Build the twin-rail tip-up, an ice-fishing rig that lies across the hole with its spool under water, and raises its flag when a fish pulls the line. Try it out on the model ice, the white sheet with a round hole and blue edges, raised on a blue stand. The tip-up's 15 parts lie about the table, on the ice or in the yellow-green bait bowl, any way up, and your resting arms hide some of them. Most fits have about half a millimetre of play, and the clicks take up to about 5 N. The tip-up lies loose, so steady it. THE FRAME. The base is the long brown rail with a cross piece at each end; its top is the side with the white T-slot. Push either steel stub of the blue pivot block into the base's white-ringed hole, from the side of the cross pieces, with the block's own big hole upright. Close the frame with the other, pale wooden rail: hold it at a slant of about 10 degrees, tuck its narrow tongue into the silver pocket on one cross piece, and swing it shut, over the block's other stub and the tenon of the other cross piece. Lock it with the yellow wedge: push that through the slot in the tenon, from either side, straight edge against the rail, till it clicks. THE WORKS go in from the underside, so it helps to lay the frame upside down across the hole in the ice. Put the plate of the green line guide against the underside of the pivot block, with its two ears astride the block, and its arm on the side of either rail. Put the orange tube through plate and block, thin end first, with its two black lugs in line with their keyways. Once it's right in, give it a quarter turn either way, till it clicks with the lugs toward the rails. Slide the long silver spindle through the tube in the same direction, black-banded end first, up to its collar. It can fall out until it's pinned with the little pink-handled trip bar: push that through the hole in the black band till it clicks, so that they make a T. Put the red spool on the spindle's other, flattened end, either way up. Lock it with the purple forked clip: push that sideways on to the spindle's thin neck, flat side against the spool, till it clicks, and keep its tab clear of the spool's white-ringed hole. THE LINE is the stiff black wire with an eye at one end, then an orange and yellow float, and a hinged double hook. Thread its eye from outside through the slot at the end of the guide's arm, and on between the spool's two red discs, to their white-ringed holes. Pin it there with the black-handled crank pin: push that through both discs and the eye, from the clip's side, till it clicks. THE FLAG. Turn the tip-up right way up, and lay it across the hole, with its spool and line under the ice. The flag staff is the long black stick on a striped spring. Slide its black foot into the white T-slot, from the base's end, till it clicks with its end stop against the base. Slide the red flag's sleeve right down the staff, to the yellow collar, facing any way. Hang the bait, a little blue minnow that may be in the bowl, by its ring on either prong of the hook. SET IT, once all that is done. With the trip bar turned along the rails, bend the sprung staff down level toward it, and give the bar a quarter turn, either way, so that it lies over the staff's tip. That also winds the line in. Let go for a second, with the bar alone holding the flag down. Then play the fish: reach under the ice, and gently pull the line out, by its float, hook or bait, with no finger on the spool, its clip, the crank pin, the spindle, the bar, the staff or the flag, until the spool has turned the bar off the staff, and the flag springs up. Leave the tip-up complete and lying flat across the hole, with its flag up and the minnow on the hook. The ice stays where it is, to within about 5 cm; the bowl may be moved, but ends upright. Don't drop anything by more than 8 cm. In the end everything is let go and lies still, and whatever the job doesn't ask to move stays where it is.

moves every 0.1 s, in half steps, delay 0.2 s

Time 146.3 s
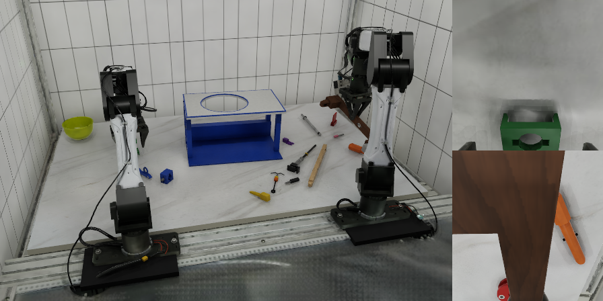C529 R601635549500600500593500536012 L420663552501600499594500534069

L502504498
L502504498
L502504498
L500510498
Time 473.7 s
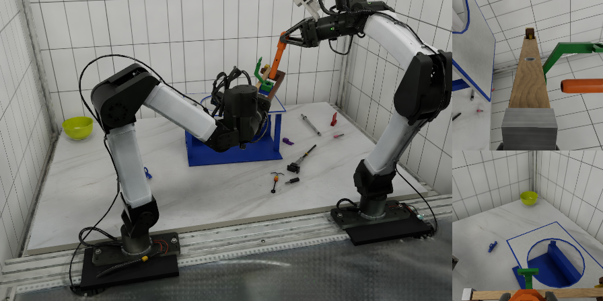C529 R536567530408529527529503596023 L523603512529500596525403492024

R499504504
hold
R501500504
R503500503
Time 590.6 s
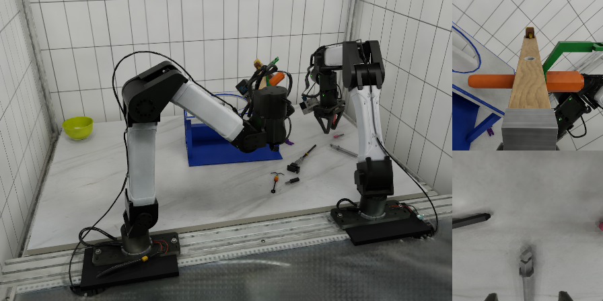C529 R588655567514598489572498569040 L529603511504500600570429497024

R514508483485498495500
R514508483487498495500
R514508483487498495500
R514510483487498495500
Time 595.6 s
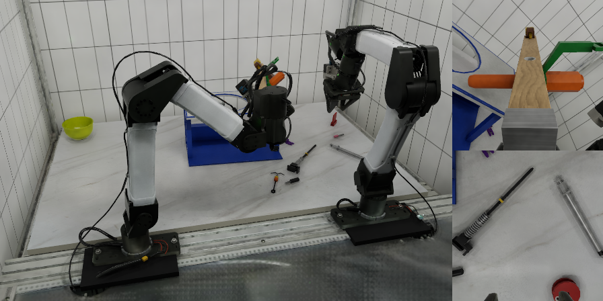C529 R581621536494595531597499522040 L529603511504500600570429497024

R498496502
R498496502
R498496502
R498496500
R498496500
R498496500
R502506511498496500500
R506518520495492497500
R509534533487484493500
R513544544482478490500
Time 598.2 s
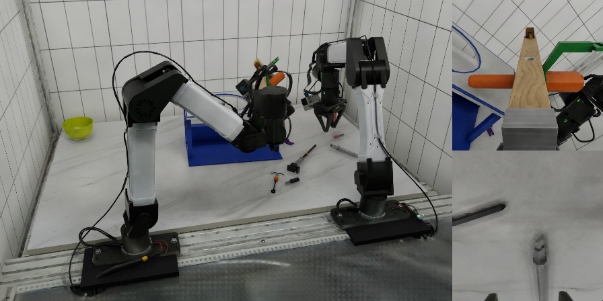C529 R587652564511599492576497565040 L529603511504500600570429497024

R522512495483492492500
R521516497483492492500
R521520497481490492500
R522518493481492492500
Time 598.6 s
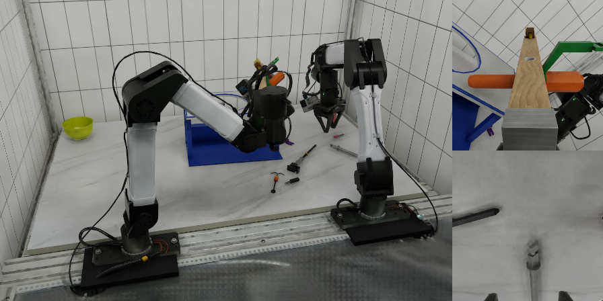C529 R587653566512599490574497567040 L529603511504500600570429497024

R521512490485494493500
R520506486487496495500
R518502484487496495500
R518504484487496495500
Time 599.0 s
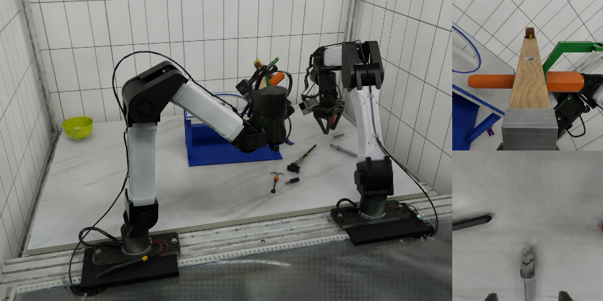C529 R588655567514598488572498569040 L529603511504500600570429497024

R518504486489498495500
R518504486489498495500
R516504485489498495500
R516504485489498495500
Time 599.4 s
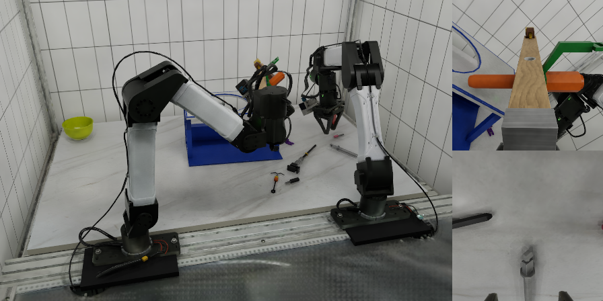C529 R588655567515598488572498570040 L529603511504500600570429497024

R518504486489498495500
R518504486489498495500
R516504485489498495500
R516504485489498495500
R518504486489498495500
R518504486489498495500
R516504485489498495500
R516504485489498495500
R516504485489498495500
R516504485489498495500
R518504486489498495500
R515504487491498496500
R512504492492498498500
R506504493494498499500
R505504495
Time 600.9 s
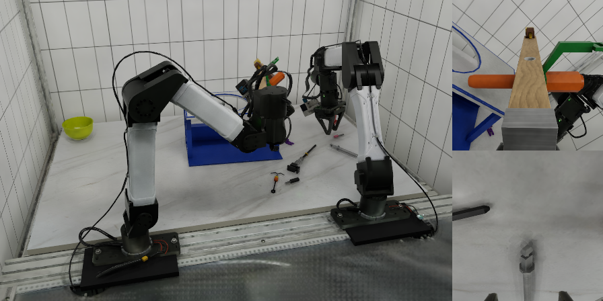C529 R590655566516598485571499570040 L529603511504500600570429497024

R505504495
R505504495
R501492486500504502500
R497482477505510503500
R492466463513516507500
R489444459522522511500
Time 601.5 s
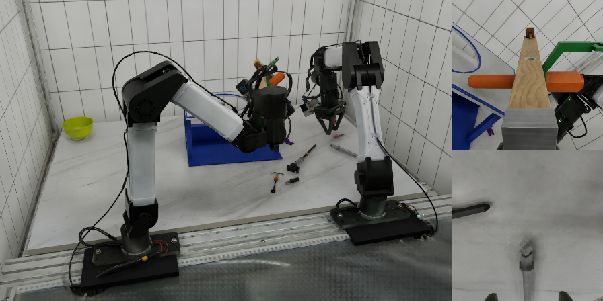C529 R590656564516597484571500570040 L529603511504500600570429497024

R480420461533530516500
R472414461541534519500
R469418456540538521500
R467424454538538523500
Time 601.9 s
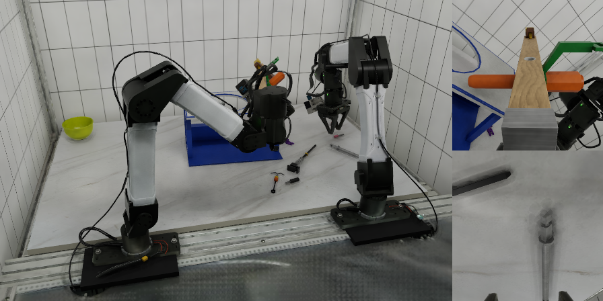C529 R589647556511599492578496562040 L529603511504500600570429497024

R467428456537538525500
R465430455537538525500
R461432454537536525500
R463432457537536527500
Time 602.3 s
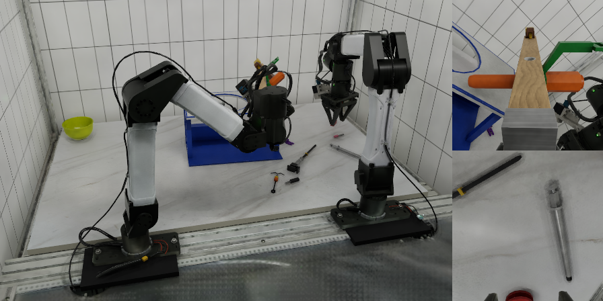C529 R587637548504600505587494548040 L529603511504500600570429497024

R466440462534532524500
R470448469528530523500
R473458475524526520500
R476464480520522519500
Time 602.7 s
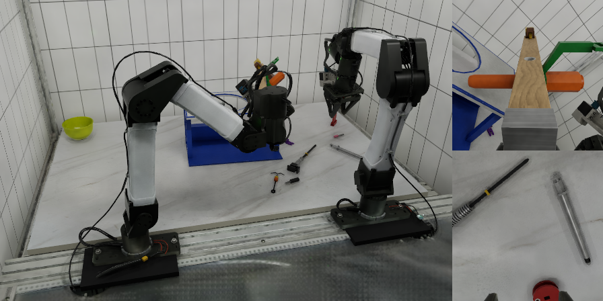C529 R584625538497597523595495532040 L529603511504500600570429497024

R480478489515516514500
R484486498512510511500
R487494503508506508500
R489496504507504506500
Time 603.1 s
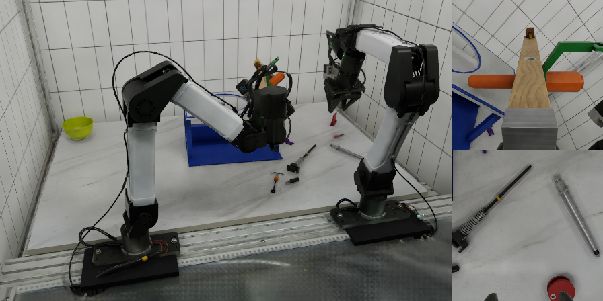C529 R582621535495595530597498524040 L529603511504500600570429497024

R488496506507502506500
R490494506507502506500
R490494506509502506500
R490494506507502506500
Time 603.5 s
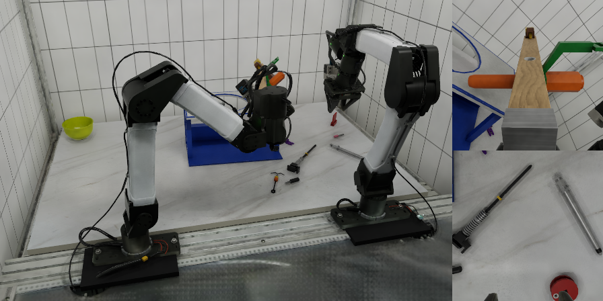C529 R582621535495596529597498522040 L529603511504500600570429497024

R490494506507500506500
R490494506509500506500
R490494506507500506500
R490494506507500506500
R490494506509500506500
R490494506509500506500
R490494506507500506500
R490494506507500506500
R490494506509500506500
R490494506509500506500
R490494506509500506500
R490494506507500506500
R490494506509500506500
R490494506507500506500
R490494506507502506500
R492494506507502504500
R492494506507500504500
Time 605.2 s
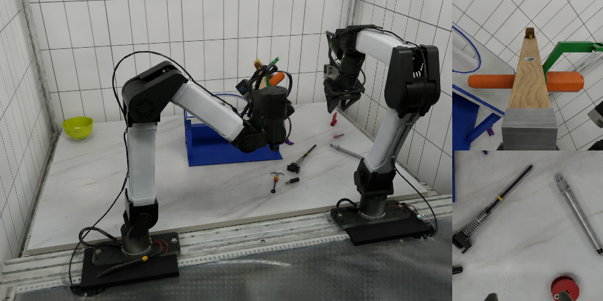C529 R581622535495595529597499522040 L529603511504500600570429497024

R495504515502496500500
R499516524498490500500
R504530538491484496500
R505540550487478493500
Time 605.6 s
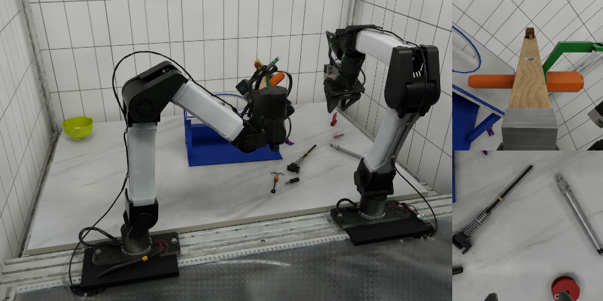C529 R581622535495596528597498523040 L529603511504500600570429497024

R511544562484472488500
R511546570484466488500
R514548573483464486500
R519552570479462485500
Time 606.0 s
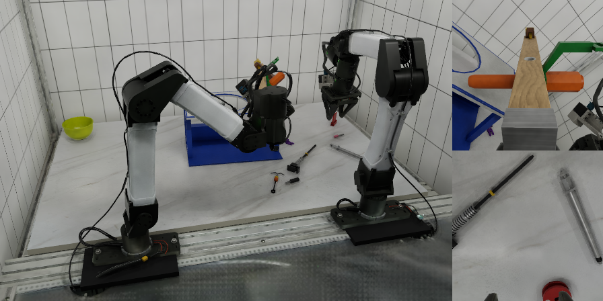C529 R583632542498599514594497534040 L529603511504500600570429497024

R522554566477462485500
R525556561475462482500
R520538537483472486500
R520534529482474488500
